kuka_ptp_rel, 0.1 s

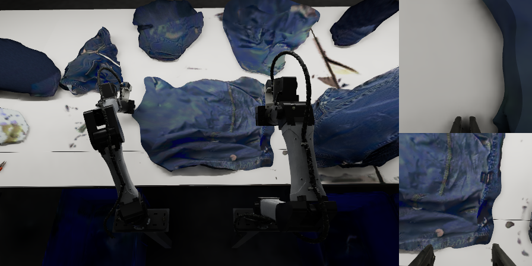R joints -1 71 81 -67 -2 -2, 295 -229 279, 55 3 -83, 4 -100 -1, 55. L joints 18 135 95 -17 24 22, 552 343 17, 61 -22 -76, -22 -97 11, 9. Camera -184 0 952, 52 0 -85, 0 -100 -1

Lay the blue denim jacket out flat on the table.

R: GRIP(56.2)
L: PTP_REL {A1 -0.01, A2 0.06, A3 0.09, A4 -0.04, A5 0.00, A6 -0.03}
L: GRIP(3.1)
